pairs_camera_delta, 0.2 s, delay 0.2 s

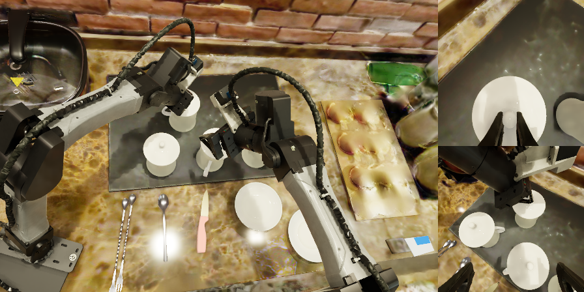R -3 -44 715, -64 -21 74, 70 -57 43, 93. L -101 -138 841, 24 -7 97, 75 64 -14, 16. Camera 862, 20 -41 -89

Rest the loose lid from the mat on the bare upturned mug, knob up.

R: position x=+8 y=+1 z=-12 rotation rx=+0.8 ry=-0.2 rz=+0.0 grip=+1 | L: position x=+2 y=-3 z=+4 rotation rx=+0.8 ry=+0.1 rz=-0.3 grip=-16
